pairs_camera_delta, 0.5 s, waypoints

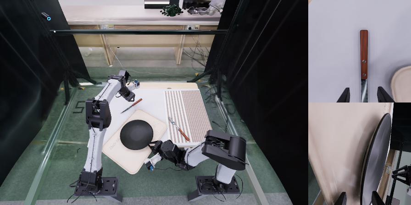R -21 255 819, -71 -11 70, -38 -78 -50, 33. L -163 -25 995, 23 41 88, 72 54 -44, 37. Camera 825, 1 -64 -77

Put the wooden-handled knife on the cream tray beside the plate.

R: position x=+48 y=-26 z=-45 rotation rx=-12.5 ry=+4.7 rz=+3.5 grip=+1 | L: position x=+8 y=+36 z=+48 rotation rx=-1.0 ry=+0.0 rz=+0.6 grip=-1
